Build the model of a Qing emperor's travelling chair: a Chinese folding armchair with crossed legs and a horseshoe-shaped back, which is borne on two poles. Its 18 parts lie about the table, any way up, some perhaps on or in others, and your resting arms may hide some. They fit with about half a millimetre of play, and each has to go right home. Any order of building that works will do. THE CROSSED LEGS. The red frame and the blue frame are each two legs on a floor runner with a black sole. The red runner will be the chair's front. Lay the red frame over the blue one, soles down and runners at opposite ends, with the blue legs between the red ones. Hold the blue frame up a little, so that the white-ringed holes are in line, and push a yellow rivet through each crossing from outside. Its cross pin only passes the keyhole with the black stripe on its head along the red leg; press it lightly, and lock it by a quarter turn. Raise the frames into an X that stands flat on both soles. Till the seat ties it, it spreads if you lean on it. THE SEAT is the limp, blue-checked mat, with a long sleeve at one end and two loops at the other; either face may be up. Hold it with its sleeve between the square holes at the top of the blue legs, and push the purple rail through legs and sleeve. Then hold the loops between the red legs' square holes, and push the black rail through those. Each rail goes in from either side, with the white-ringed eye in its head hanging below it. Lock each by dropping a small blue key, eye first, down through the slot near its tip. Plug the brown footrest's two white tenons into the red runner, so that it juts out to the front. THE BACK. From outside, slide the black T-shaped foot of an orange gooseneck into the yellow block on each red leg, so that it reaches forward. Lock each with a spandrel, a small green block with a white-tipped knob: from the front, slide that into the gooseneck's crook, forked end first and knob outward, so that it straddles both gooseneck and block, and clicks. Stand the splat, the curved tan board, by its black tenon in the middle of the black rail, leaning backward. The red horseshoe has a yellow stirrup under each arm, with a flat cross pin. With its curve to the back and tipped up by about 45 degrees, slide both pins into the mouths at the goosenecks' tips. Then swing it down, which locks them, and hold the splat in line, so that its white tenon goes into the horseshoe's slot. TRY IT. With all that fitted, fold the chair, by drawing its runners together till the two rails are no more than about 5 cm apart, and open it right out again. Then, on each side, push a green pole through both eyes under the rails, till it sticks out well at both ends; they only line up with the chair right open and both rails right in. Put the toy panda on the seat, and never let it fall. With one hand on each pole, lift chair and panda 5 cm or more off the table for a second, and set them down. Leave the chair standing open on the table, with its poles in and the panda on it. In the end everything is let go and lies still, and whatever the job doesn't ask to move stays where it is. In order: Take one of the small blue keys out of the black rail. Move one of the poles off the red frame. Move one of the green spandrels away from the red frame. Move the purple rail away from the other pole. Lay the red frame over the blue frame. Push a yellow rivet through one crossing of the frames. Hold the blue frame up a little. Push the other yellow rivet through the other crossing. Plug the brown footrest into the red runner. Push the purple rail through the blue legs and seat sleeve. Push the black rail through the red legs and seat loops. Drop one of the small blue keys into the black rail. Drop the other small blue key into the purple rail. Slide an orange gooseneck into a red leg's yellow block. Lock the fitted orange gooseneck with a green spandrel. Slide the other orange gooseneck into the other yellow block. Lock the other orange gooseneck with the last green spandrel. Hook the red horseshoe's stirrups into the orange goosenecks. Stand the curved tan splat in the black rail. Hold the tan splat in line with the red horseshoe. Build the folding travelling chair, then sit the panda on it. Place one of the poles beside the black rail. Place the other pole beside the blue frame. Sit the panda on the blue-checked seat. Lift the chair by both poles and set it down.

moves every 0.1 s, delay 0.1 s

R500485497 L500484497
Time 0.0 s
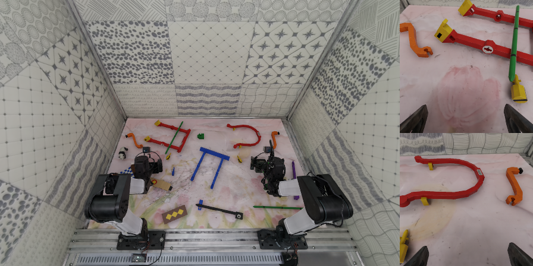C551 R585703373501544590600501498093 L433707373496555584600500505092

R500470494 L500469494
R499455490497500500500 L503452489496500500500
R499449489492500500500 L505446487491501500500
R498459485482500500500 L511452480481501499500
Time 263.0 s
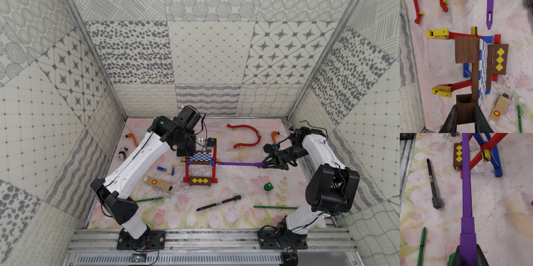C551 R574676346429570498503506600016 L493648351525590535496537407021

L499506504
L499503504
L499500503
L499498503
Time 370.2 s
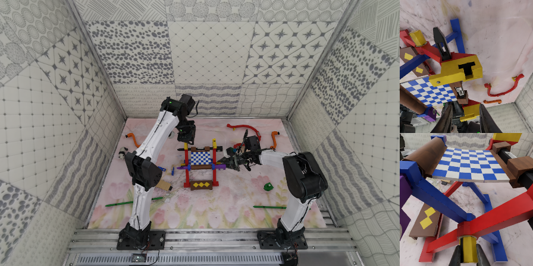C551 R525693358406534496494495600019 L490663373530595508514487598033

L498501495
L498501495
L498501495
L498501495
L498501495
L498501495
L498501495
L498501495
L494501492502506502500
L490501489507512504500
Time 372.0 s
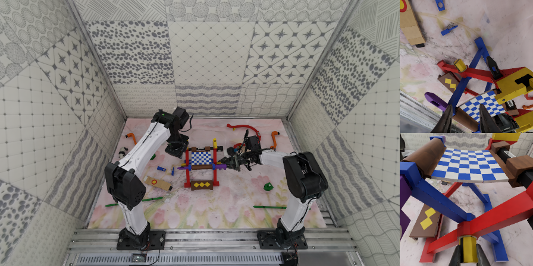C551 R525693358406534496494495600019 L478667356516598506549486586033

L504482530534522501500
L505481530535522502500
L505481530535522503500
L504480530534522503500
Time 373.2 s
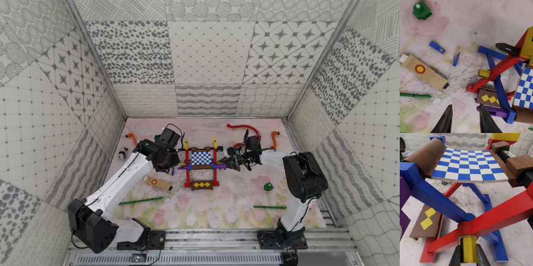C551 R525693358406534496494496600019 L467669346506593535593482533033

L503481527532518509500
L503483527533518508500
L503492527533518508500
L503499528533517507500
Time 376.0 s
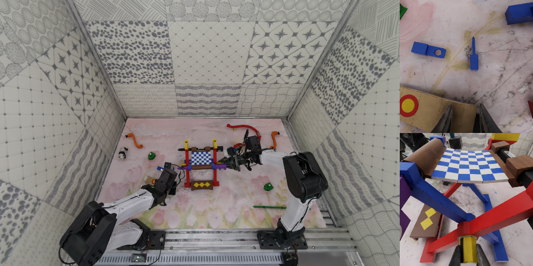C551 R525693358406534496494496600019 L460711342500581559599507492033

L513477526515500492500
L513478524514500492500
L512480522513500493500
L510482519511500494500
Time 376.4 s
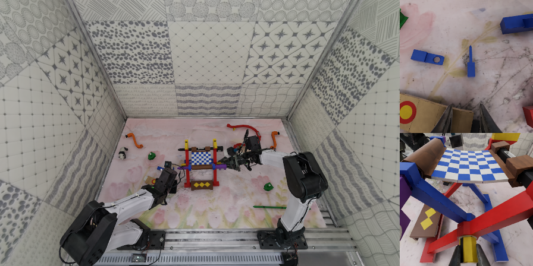C551 R525693358406534496494496600019 L461710344501578562600505492033

L508485515509500495500
L506488511507500496500
L504491508505500497500
L503494505503499498500
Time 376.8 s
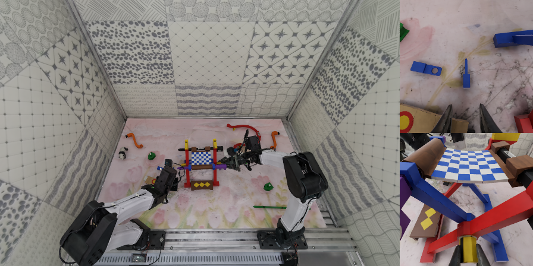C551 R525693358406534496494496600019 L463707347505574568600501492033

L501496503
L501498501
L501499501
hold
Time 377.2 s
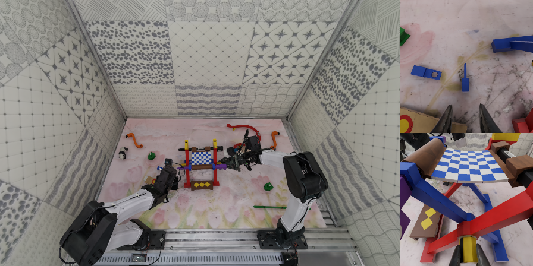C551 R525693358406534496494496600019 L463706348505572569600501492033

L500505507
L501510512
L501513516
L502511516
L505504514502501498500
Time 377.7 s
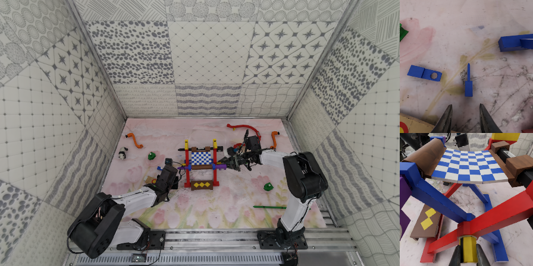C551 R525693358406534496494496600019 L462710350502574568600502494033

L506502513503502498493
L506501512502502498493
L505503511501502498500
L504504510
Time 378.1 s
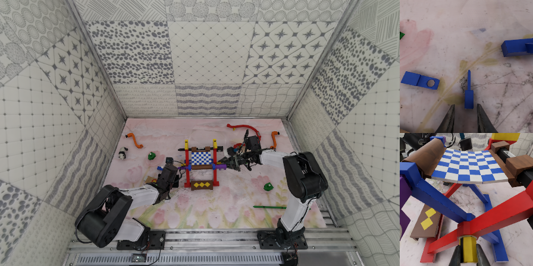C551 R525693358406534496494496600019 L462712353502572569600502495027

L504505509501502498500
L504505508
L504502506
L504500504
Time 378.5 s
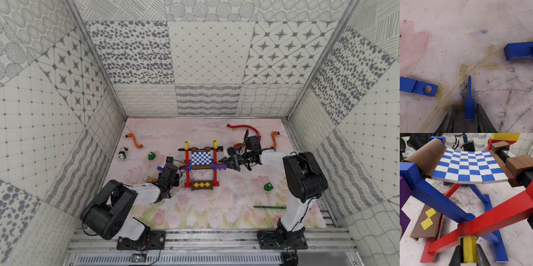C551 R525693358406534496494496600019 L462714355502572569600502495027

L504499503
L504500502
L503501501
L503501501
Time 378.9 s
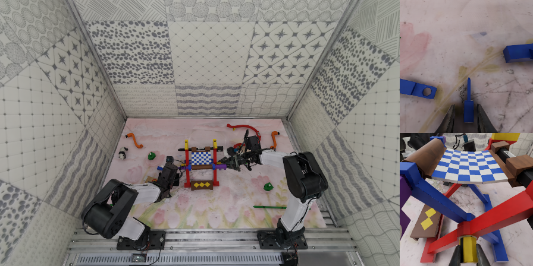C551 R525693358406534496494496600019 L463714356503571570600501495027

L502501501
hold
L501501500499501500473
L501501499499501500473
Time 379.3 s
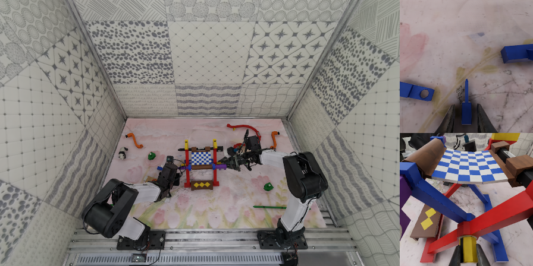C551 R525693358406534496494496600018 L463714357504572570600500493019

L500501499499500500490
L499501499499500500490
L499501499499500500490
hold
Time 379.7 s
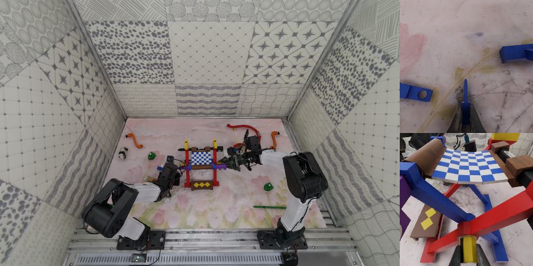C551 R525693358406534496494496600018 L464714357505572569600500493010

hold
L499491499
L499481499
L499472499
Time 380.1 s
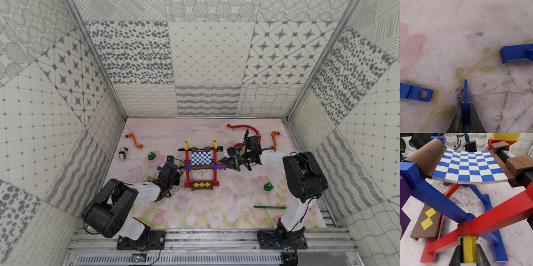C551 R525693358406534496494496600018 L464714357505572569600500493011

L499467499
L498480496
L497493494
L497503493497500502490
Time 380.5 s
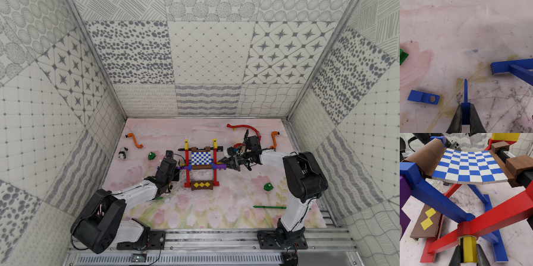C551 R525693358406534496494496600018 L464703358506570571600499493011

L498502495
L499499498
L500498499
L500498499
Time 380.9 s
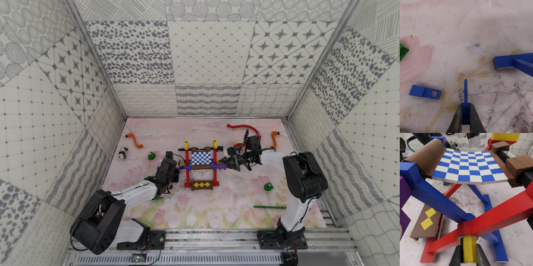C551 R525693358406534496494496600018 L463704357505573568600500493010

L500497500
L500498500
hold
hold
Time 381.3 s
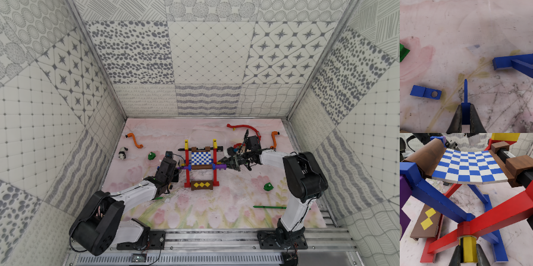C551 R525693358406534496494496600018 L463704357505572569600500493010

hold
L499502500497497498490
L499503501494494495490
L499504502492492492490
L500504503490491490490
L499507502488491490490
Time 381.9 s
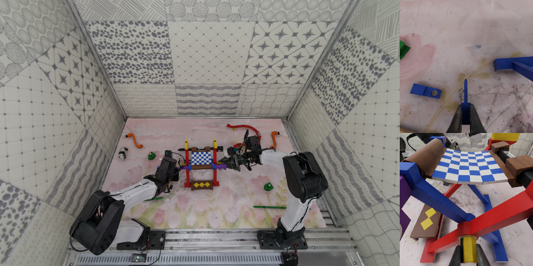C551 R525693358406534496494496600018 L463703357505574567600496497010

L500508500487491489490
L500509498487491489490
L500509497487491489490
L501508497486490489490
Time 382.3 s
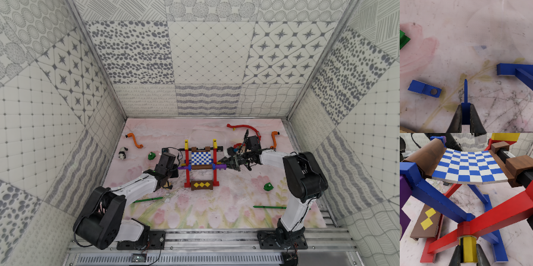C551 R525693358406534496494496600018 L462704359505579561599489506010

L501507498486490489490
L501505498487490489490
L501505498487489489490
L501505497487489489490
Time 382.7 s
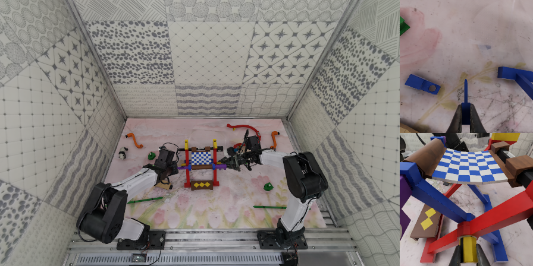C551 R525693358406534496494496600018 L462704359507584554597481517010

L501504499488489489490
L501503498488489489490
L501503498488488489490
L501502498487488489490
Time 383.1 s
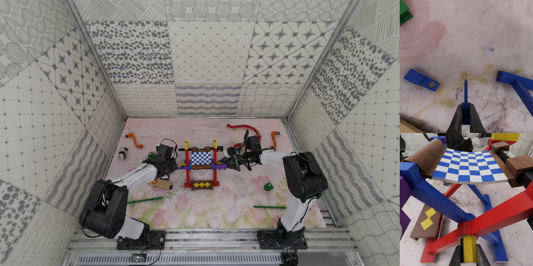C551 R525693358406534496494496600018 L462703360510587548592474529010

L501502498487488490490
L501503498487488490490
L501503497487488490490
L500503496487488490490
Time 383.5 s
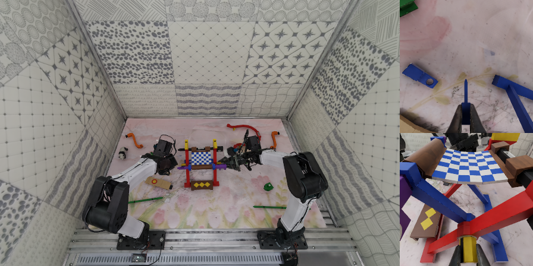C551 R525693358406534496494496600018 L461702362513590541585468543010

L500502496487487490490
L500501497487487490490
L501501497486487490490
L500501496486487490490
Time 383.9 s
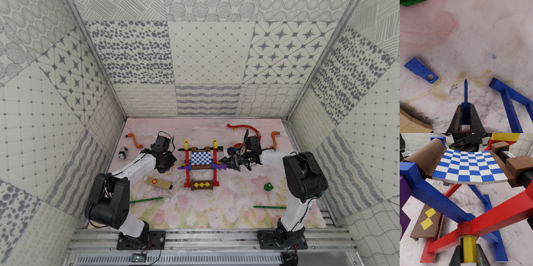C551 R525693358406534496494496600018 L461701363516592536577466553010

L500502495486488490490
L500502494486488490490
L500502494486487490490
L501500495486487490490
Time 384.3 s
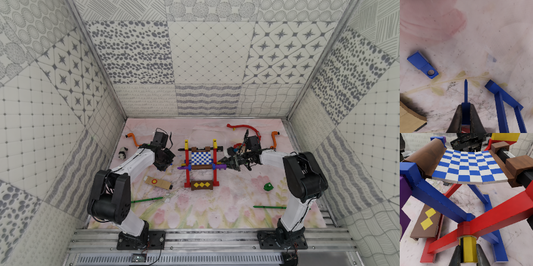C551 R525693358406534496494496600018 L460699364520593530566465566010

L501499495486487490490
L504495494486488490490
L506493493485489489490
L510488493485490488490
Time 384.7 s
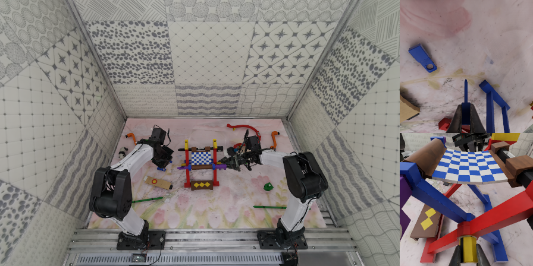C551 R525693358406534496494496600018 L460696365524594526555465576010

L513484492485490486490
L514482490484491486490
L515481488484491486490
L514481488483491486490
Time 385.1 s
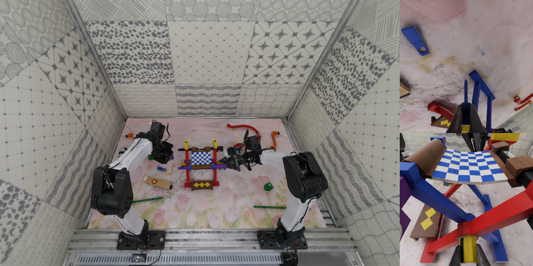C551 R525693358406534496494496600018 L463689366532592521545465582010

L514481486482491486490
L514480486482492485490
L514480485481492485490
L514479484481492485490
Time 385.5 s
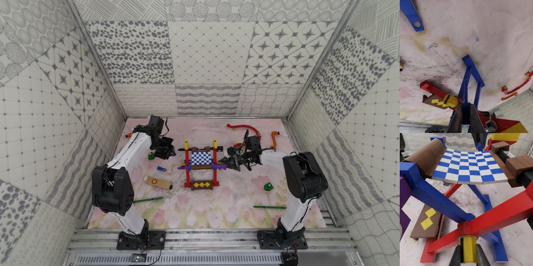C551 R525693358406534496494496600018 L467681366542589516535468588010

L514478484481492486490
L514477483481492486490
L513476483480491486490
L512478487480491486490
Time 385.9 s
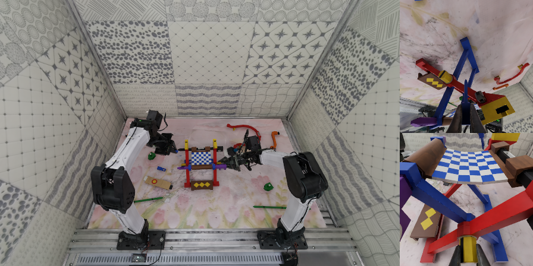C551 R525693358406534496494496600018 L470672364551585511526473593010

L512480490480490486490
L511485497480490487490
L511488501480489487490
L510490506481488488490
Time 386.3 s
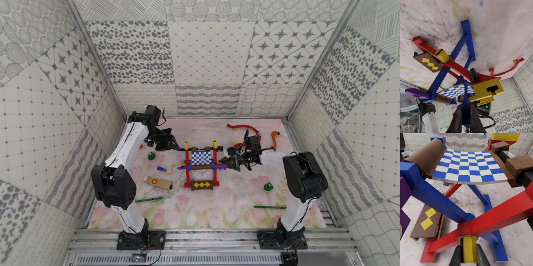C551 R525693358406534496494496600018 L473665365559581507516480597010

L509491507481488488490
L509491507481488488490
L508493507482489488490
L507496503483492490490
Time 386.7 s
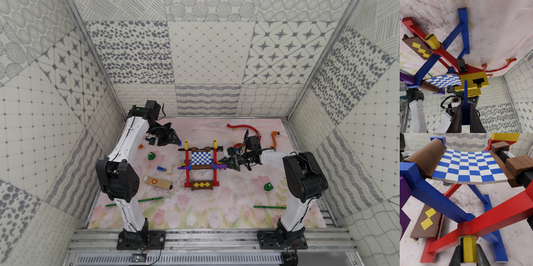C551 R525693358406534496494496600018 L475661370565576506504488599010

L505502499485494492490
L505507496487496493490
L504511494489497494490
L503514495489497494490
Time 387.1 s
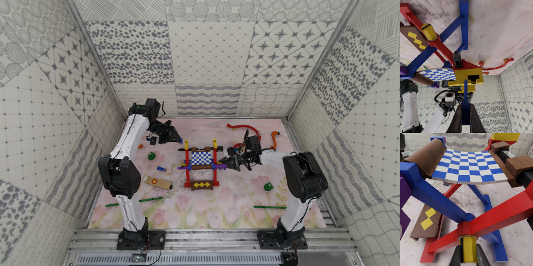C551 R525693358406534496494496600018 L476660371568573505499495600010

L503514497491497495490
L503510498493498495490
L503507498493498495490
L503504497494498495490
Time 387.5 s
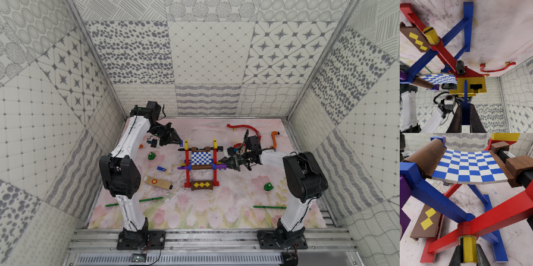C551 R525693358406534496494496600018 L476664371568573503497498600010

L502503496494499495490
L502504496493499496490
L502502495493499496490
L502503495494499497490
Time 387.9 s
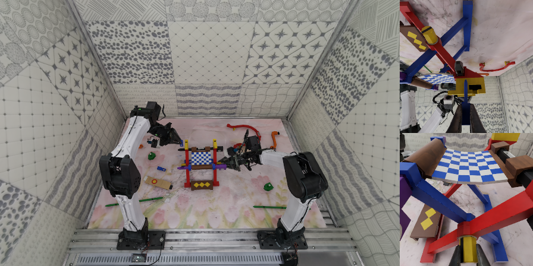C551 R525693358406534496494496600018 L476664371569572503497498600010

L501504496494499498490
L501505497495499499490
L500504498497500499490
L500503498
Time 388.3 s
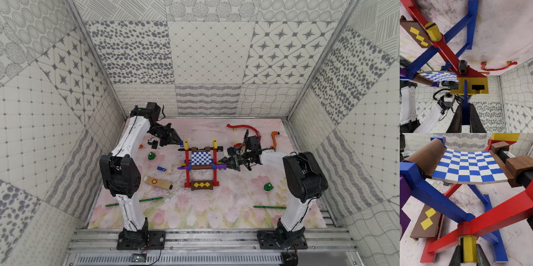C551 R525693358406534496494496600018 L477664371571570501496503600010

hold
hold
hold
hold
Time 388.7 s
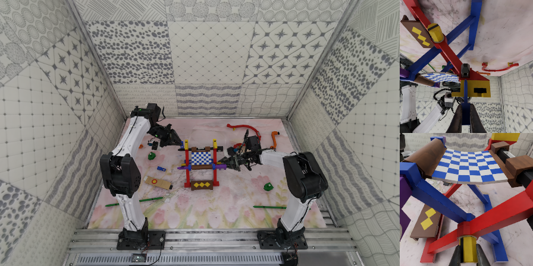C551 R525693358406534496494496600018 L477665370571570500496504600010

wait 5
L500500500501500501490
L500502499501501502490
L500502499
hold
hold
hold
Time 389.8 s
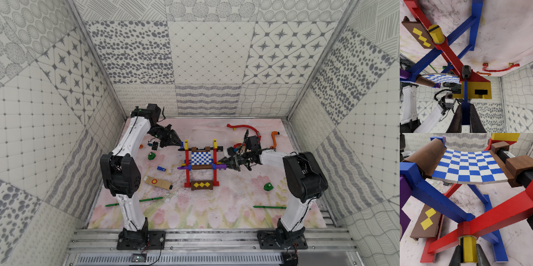C551 R525693358406534496494496600018 L477666370571570499496504600010

hold
L499502500
L499503500
L499504500
L500503501502500502490
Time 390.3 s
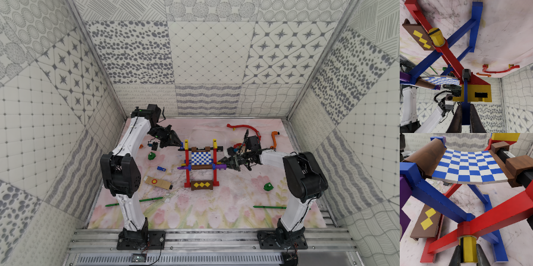C551 R525693358406534496494496600018 L476667370571571499496505600010

L500503501
L499504500
L499506500
L499506500
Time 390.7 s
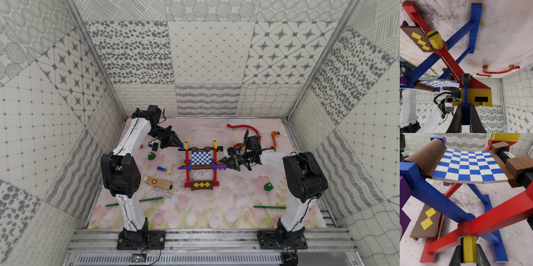C551 R525693358406534496494496600018 L477668370571571499497504600010

L498504500
hold
L499498500
L499497500
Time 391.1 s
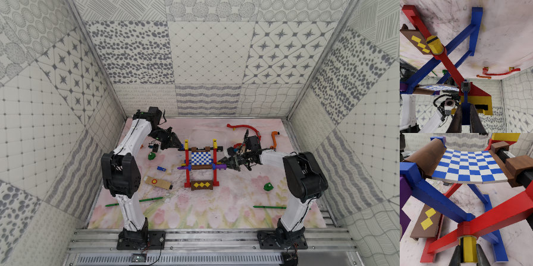C551 R525693358406534496494496600018 L476671370570571499497505600010

L499497500
L499497500
L499497500
L499498501
hold
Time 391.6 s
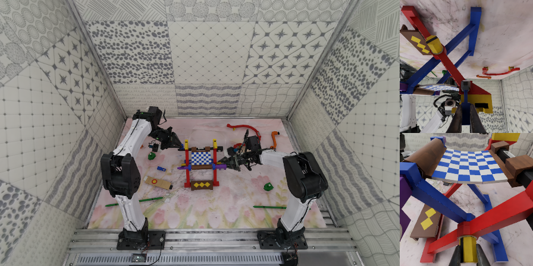C551 R525693358406534496494496600018 L476670370570572500497503600010

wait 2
L500502500
L499505500
L499508500
L500509500
L500508500
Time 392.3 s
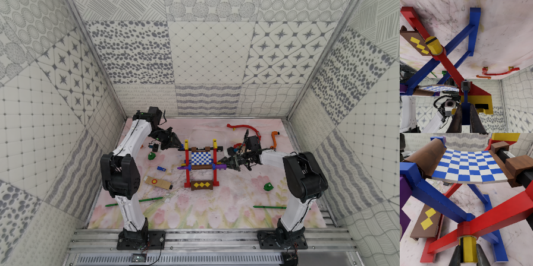C551 R525693358406534496494496600018 L476670370570572501497502600010

L500506500
L500504500
L500504500
L500504500
L500503500
